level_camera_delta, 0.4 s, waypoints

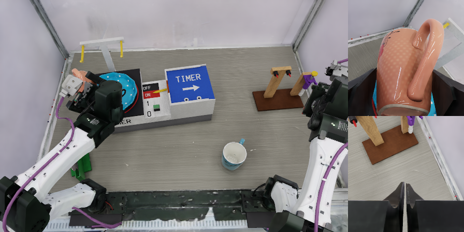R 417 675 441, 32 52 79, 93 -1 -37, 0. L -308 660 501, -72 10 68, 58 -44 68, 75. Camera 938, -3 86 51, 100 3 0

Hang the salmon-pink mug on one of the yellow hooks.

R499502502499499500500 L493510529511487499460
